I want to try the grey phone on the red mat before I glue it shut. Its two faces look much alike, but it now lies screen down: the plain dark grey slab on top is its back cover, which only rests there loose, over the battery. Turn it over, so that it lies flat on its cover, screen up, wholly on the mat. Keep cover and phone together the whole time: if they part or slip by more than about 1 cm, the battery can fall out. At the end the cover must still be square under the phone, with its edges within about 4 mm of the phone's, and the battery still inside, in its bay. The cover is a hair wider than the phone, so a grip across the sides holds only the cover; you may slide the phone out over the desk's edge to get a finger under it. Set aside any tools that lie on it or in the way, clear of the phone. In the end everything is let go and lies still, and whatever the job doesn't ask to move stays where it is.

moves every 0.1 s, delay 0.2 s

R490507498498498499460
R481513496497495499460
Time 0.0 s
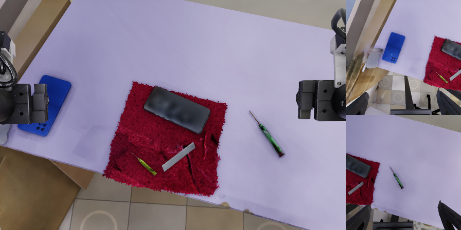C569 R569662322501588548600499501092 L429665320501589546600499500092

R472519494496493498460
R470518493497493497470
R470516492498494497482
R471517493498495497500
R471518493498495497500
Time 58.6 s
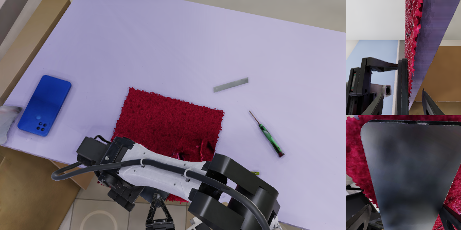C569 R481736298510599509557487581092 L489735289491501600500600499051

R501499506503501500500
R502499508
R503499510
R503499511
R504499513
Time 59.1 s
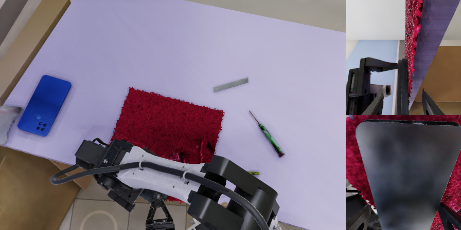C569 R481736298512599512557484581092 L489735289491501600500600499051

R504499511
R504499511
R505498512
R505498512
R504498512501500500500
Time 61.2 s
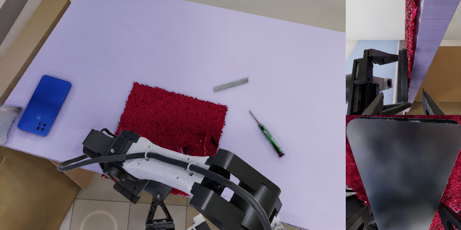C569 R484737303512599511557484580092 L489735289491501600500600499051

R498497502
R498497502
R498498502
R498497502
R498497502
R498497502
R497498502
R498498502
R496497500500500502500
R495497498498500503500
R494496497497500504500
R494495497497500505500
R493494497495500506500
R493492497494500507500
R492493497494501508500
R491492497494501508500
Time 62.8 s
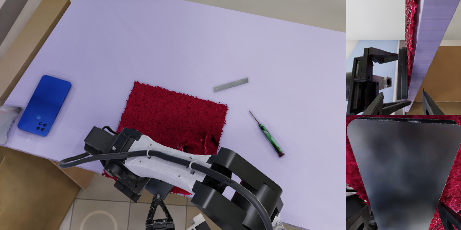C569 R485736303511599509558486581092 L489735289491501600500600499051

R490493497494500509500
R489494497494500509500
R488495498494500509500
R488495497495500509500
R488496497495500508500
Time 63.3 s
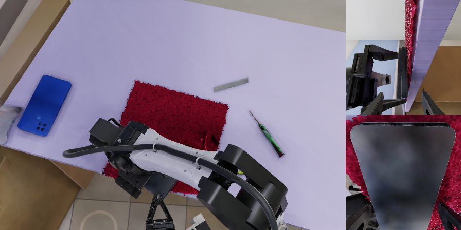C569 R484735304506600505559492580092 L489735289491501600500600499051

R489496496495499507500
R490496495496499506500
R490496495497499506500
R490496495497499505500
R491496495497499505500
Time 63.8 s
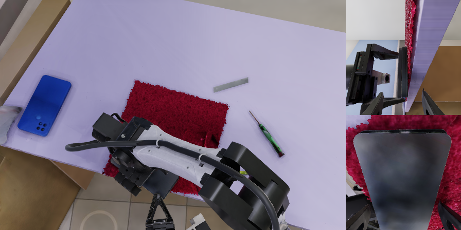C569 R483735305502600503560497580092 L489735289491501600500600499051

R492496495497499504500
R492496495497499504500
R492496495497499504500
R492496495497500504500
R492496495497500504500
R493496496498500504500
R493497497498500504500
R494497497498500503500
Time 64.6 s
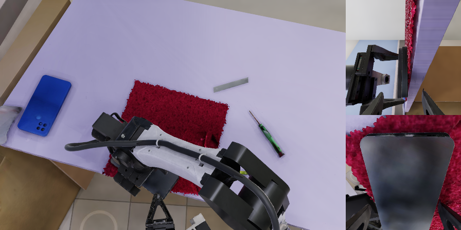C569 R483735304501600502560498580092 L489735289491501600500600499051

R494497497499500503500
R494497497499500503500
R494497497499500503500
R494497497499500503500
R494497497499500503500
R494497497499500503500
R495497497499500503500
R496498498
R498499498
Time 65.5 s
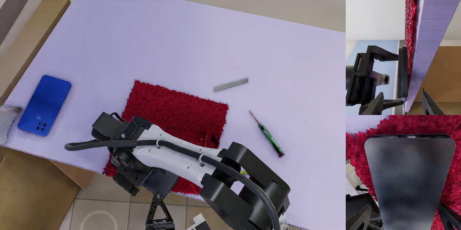C569 R482735304499600501560500580092 L489735289491501600500600499051

R498500498
R498500499
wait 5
R499500499499500501500 L498500502
R499500500498500501500 L497500504
R500500500496500502500 L496500505
R501500501496500503500 L495499506
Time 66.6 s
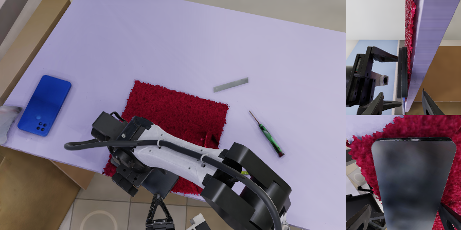C569 R481734304497600500560502580092 L489735289491501600500600499051

R502501501495500503500 L495499506
R502501500495500502500 L496498505
R500501498497499501500 L497498503
R499501495 L497498503
R498501494 L497498503
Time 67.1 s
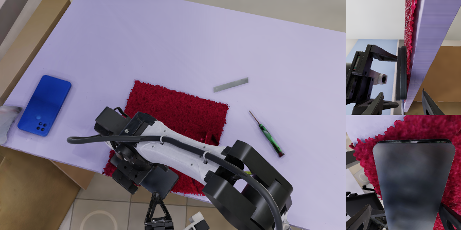C569 R481734304493600495560508579092 L488736289491501600501600499051

R497501492 L498498503
R496501490 L498499502
R495501488 L498498502
R496501490 L498499502
R497502492 L498499502
R497501492 L498498502
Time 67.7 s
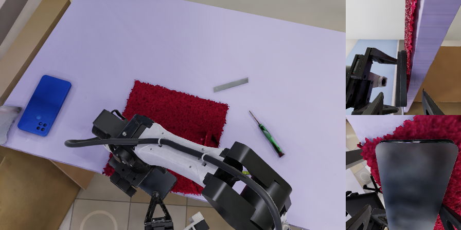C569 R480734302494600495560508580092 L488736289491501600501600499051

R498501492 L498498502
R499501494 L498499503
R500502495 L498499502
R500501496 L498499502
R500502496 L497499503
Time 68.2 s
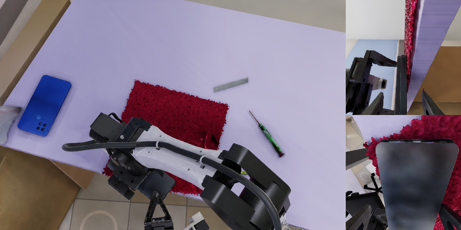C569 R479734301494600495560508580092 L488736289491501600501600499051

R500502496 L498499503
R500501496 L498498502
R500502496 L498498502
R500502496 L497498502
R500501496 L497498502
R500501496 L498498502
R500501496 L498498502
R500502496 L497498502
R500502496 L497498502500500502491
R500502496 L498498502500500502491
R500502496 L497498503500500502482
R500501496 L497498502500500502482
R501502497 L498498502500500502482
R501502498 L497498502500500502483
R502502498 L497498502500500502486
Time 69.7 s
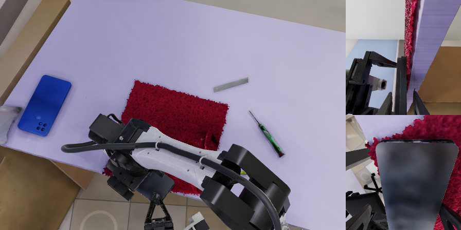C569 R478734300494600495560508580092 L488736289491501600501600499023

R502501498 L498499502500500501489
R502501498 L498499502500500501490
R502502498 L498499502500500501495
R502502498 L498499502500500501495
R502501498 L498499502500500501494
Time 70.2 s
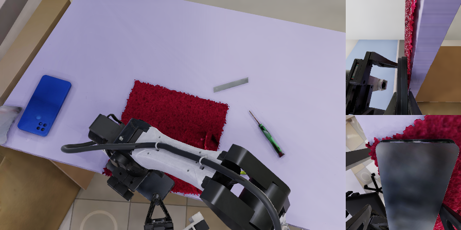C569 R478734300493600495560508580092 L488735289491501600500600499013

R502502498 L498499502
R502502498 L498499502
R502502498 L499499502
R502502498
R503502497
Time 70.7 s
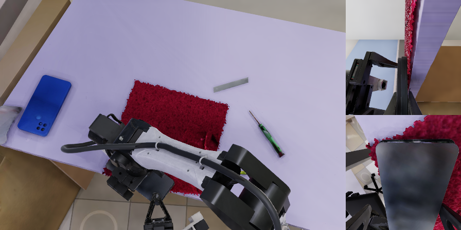C569 R478734301493600496560508580092 L488735290491501600500600499013

R503501497
R503502497
R503502497
R503502497
R503502497
R503502496
R503501496
R503502497
R503502496
R503501496
R503502496
R506493501
R510485506
R519475507498504499500
R524467509500508501500
R518472510502508502500
R522476507502510500500
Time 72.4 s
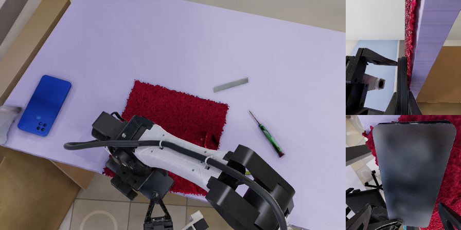C569 R483728300495600493562509578092 L488735290491501600499600499013

R531480501500512497500
R537480500500515496500
R545473500501518495500 L500489499
R551469499502521494500 L500477499
R555467500502523494500 L500460499498500500490
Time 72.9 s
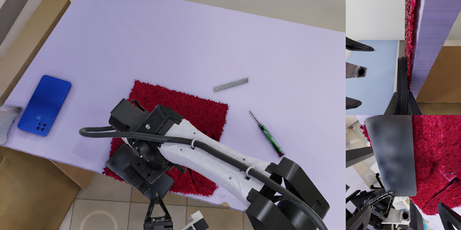C569 R491717300493600495571509570092 L488735290491501600500600499013

R556467501503524494500 L499449500496500500490
R555469501503524493500 L499452500496500502490
R553471501503523493500 L500461499496500505490
R543477503503519493500 L499480499497500517490
R533480506503515494500 L498491499497500525490
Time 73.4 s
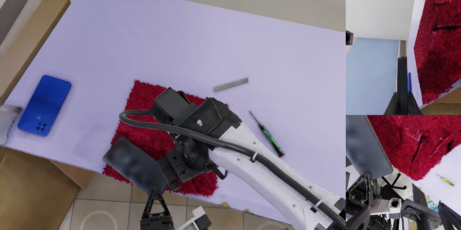C569 R514699296496600496590505544092 L488717290492506599507600495013

R520488509503522496500 L498499500496501539490
R512494509503531496500 L499500500494502549490
R508498508502539496500 L499500500493503563490
R507499507502544496500 L499499499492504573490
R507499507502533496500 L500499499491504578490
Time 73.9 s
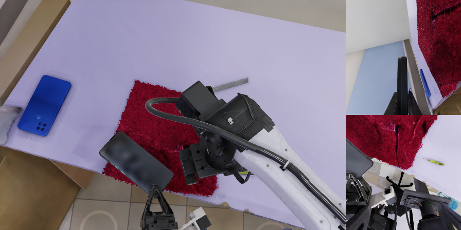C569 R520695295498600497598503521092 L488714290491507599471595491013

R507499507502522496500 L500499500491504582490
R507499507502512496500 L500499500490504584490
R507499507502507496500 L500499500490505585490
R507499507502504496500 L500499499490505586490
R507499507502502496500 L500499499490505585490
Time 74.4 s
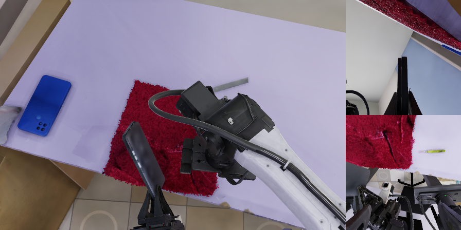C569 R520695295498600497599502490092 L489713290489506599403522488013

R507499507502502496500 L500500500490505585490
R507499507502502496500 L500500500490505585490
R507499507502502496500 L500499500492504572490
R507499507502502496500 L500499499493504560490
R497501510502507496500 L500503499496502545490
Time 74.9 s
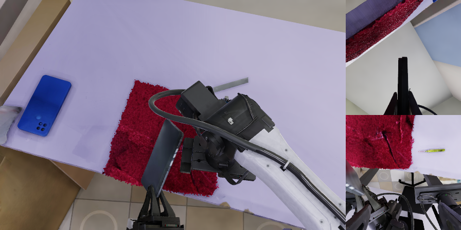C569 R520695295498600497599502489092 L490714290489505599429429496013

R486504512502512497500 L500507500498502536490
R474508514501518496500 L500512500499501530490
R467512514500522496500 L501516499500501529490
R463513516500525497500 L502517499500501528490
R464512516501527497500 L504517500500501525490
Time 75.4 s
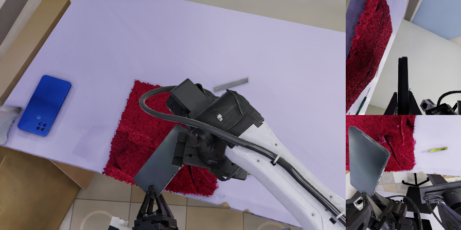C569 R514695298499600498597500476092 L489716290489503599469405499013

R467515514501527497500 L505515500500501522490
R470520513501527497500 L504514499500501521490
R480526510500523496500 L504511499500501515490
R488529508500519496500 L504507500500501510490
R495528506500514496500 L504504500500501506490
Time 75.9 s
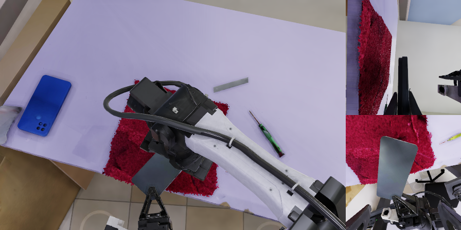C569 R500700302499600498585500448092 L489722291489500599495400499013

R500529502499510494500 L504503499500501505490
R503527500498507494500 L504503499500501504490
R504525500499505494500 L504503500500501504490
R505524500499504494500 L503503500500501503490
R505523500499503494500 L504503500
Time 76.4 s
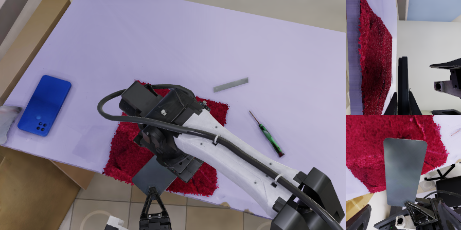C569 R497705304497600499578502437092 L489722291489500599498400499013

R505523500499503494500 L503503499
R506523500499503494500 L503503499
R506523500499502494500 L503503499
R506520500499501493500 L503503500
R506517500499501494500 L503503500
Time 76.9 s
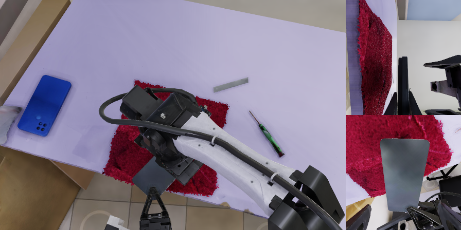C569 R497710304497600500575502434092 L489722291490500599499400499013

R506515500499500494500 L503503500
R506514500499500494500 L503503499
R506514500499500494500 L503503499
R506514500499500494500 L503503500
R506514500499500494500 L502503500
R506514500499500494500 L503503500
R506514500499500494500 L502503499
R505512500499500495500 L502503499
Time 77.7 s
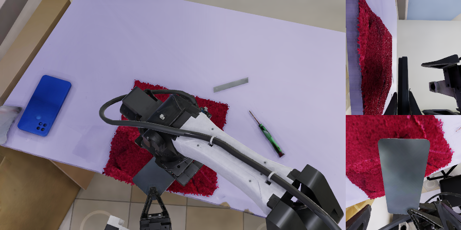C569 R497710304498600499574501433092 L489722291490500599499400499013

R503507500500499497500 L502503500
R501503501 L502503500
L502503500
L502503499
L502503499
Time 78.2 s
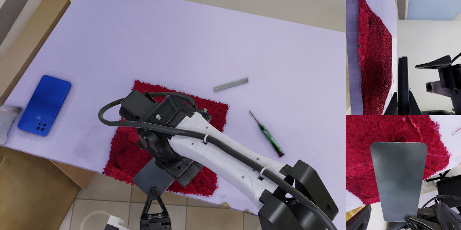C569 R498713303502600498574497433092 L489722291490500599499400499013

R496507501500501499500 L501501500
R492512502499503498500 L499500500500500500490
R493516501499503498500
R496514501500503500500
R498511501
R501508499
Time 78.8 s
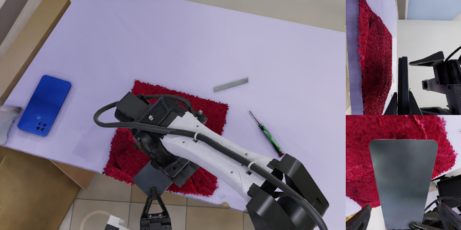C569 R496718304503600498573496432092 L489722291490500599499400499013

R501507499
R501508499
R501509499
R501509499
R501508499
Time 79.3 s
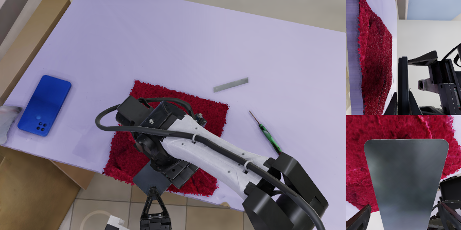C569 R496722304503600498573497431092 L489722291490500599499400499013

R500505500
R500503500
R500501500
hold
hold
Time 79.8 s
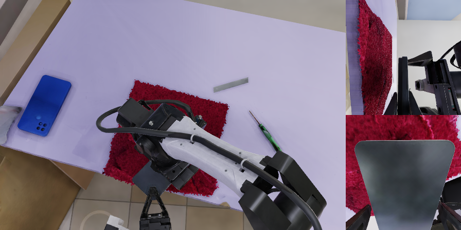C569 R496723304503600498573496431092 L489722291490500599499400499013

hold
R500501500500501499492
R500501500500500499492
R500500500500500500484
R500499500500500500484
R500499500500500500484
R500499500500500500484
R500499500500500500484
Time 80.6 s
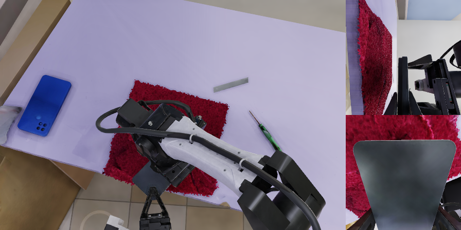C569 R496724304503600498572496431073 L489722291490500599499400499013

R500499500500500500492
R500499500500500500492
R500499500500500500492
hold
hold
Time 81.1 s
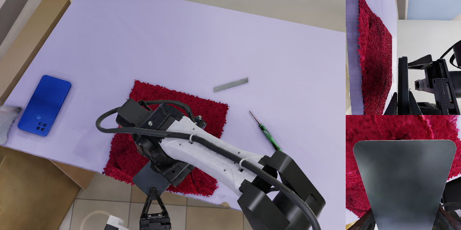C569 R496724304503600498572496431073 L489722291490500599499400499013

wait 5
L500500500500500500540
L500500500500500500540
L500499500500500500535
L500499500500500500511
L500499500500500500505
hold
hold
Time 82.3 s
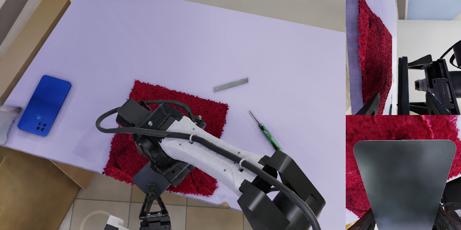C569 R496724304503600498572496431073 L489722291490500599499400499062

hold
R500501510
R500503520
R500505532
R501505541501500502490
R501505541
R500504536501498502490
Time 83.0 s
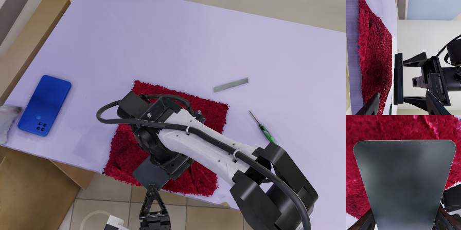C569 R497726311504600497571495430073 L489722291490499599499400499062

R499503529501497502490
R499506521501497502490
R499509515501498502490
R499510511501498502490
R500508509
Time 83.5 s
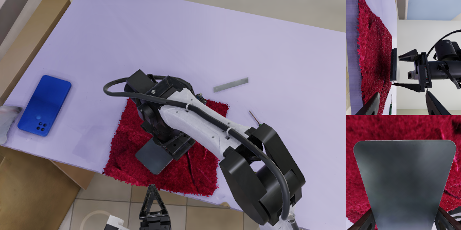C569 R497729320504600497572495430073 L489722291490500599499400499062

R502507506
R503509504
R503511503
R505512501
R507513499
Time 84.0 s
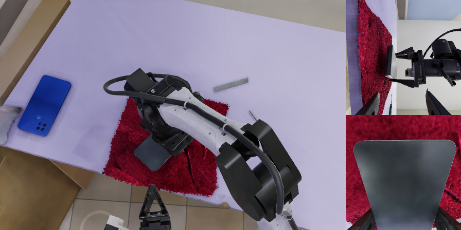C569 R495732323501600499573499431073 L489722291490500599499400499062

R507510499
R506508499
R506506500
R506505500
R506505499
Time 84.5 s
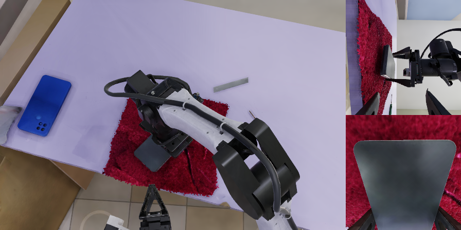C569 R496734322502600499573498431073 L489722291490500599499400499062

R506505499
R506505500
R506505500
R506505500
R506505500
R506505500
R505505500
R504504499
R502503499
R501502499
R501502499
R501502499
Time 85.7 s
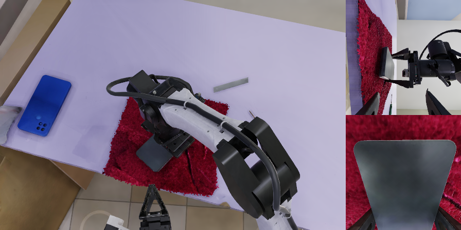C569 R497735322502600498573497431073 L489722291490500599499400499062

R501501499
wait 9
R500500500500500500520
R500500500500500500520
R500500500500500500513
hold
R498489502503500502500
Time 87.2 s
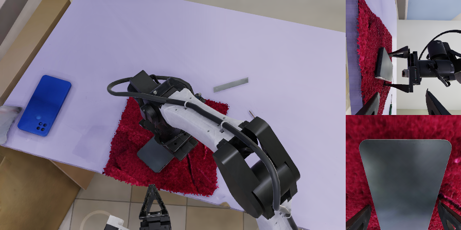C569 R497735322502600498573497431091 L489722291490500599499400499062

R496478504505500505500
R494462506509500508500
R493447508513500511500
R493440508514500513500
R495442506514500512500
R498461503509500508500
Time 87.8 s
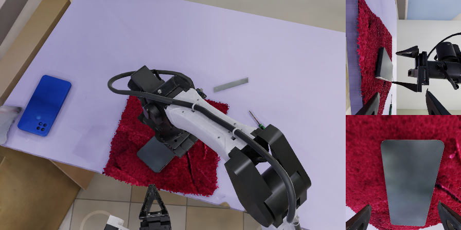C569 R495724325494600508572510432091 L489722291490500599499400499062

R499478501505500504500
R500490500502500502500
R500492500
R500492500
R499492500
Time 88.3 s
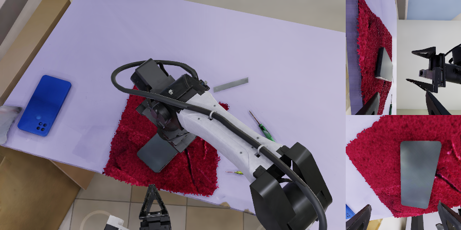C569 R495716325488598514572518433091 L489722291490500599499400499062

R499492500
R499492500
R499492500
R499492500
R499492500
R499492500
R499493500
R499495500
R500495500
R500496500
R499496500
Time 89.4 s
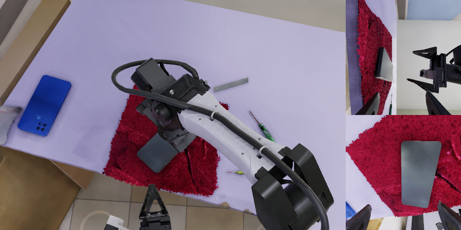C569 R495715325488598515571519433091 L489722291490500599499400499062

R500497500
R500497500
R500497500
R500497500
R500497500
R500498500
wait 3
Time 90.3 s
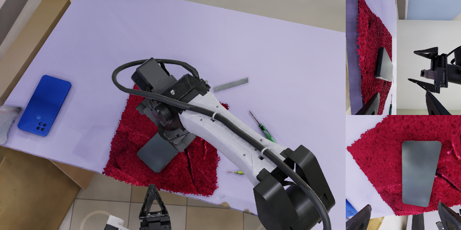C569 R495714325487598516571520433091 L489722291490500599499400499062

hold
hold
hold
hold
hold
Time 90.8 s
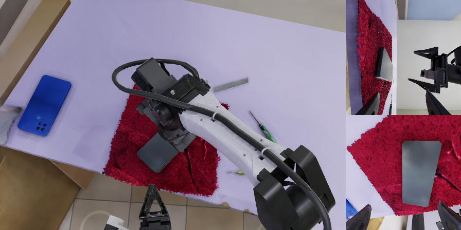C569 R495714325487598516571520433091 L489722291490500599499400499062

hold
hold
hold
hold
hold
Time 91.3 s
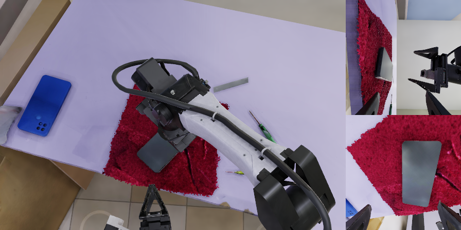C569 R495714325487598516571520433091 L489722291490500599499400499062

hold
hold
hold
hold
hold
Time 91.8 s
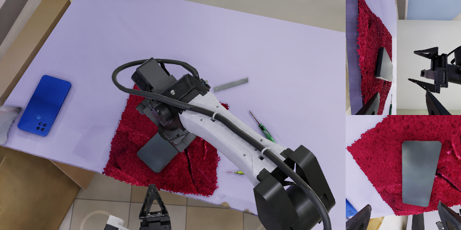C569 R495714325487598516571520433091 L489722291490500599499400499062

done
